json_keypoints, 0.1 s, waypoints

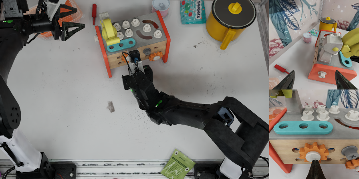R 376 14 118, 90 27 -35, 29 -96 0, 0. L 490 194 222, 38 -86 -33, -90 -43 8, 70. Camera 12 10 876, 33 -1 -94, 0 -100 1
{"right": {"points": [268.5, -18.3, 160.6, 373.2, 23.6, 118.3, 378.9, 4.5, 118.3]}, "left": {"points": [443.7, 297.4, 261.8, 449.2, 174.5, 225.6, 530.3, 213.3, 218.5]}}

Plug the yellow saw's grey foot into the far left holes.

{"right": {"points": [269.9, -19.6, 163.5, 374.2, 23.4, 121.3, 380.2, 4.3, 121.3]}, "left": {"points": [443.9, 297.8, 261.6, 450.0, 175.2, 224.9, 530.4, 214.0, 218.0]}}
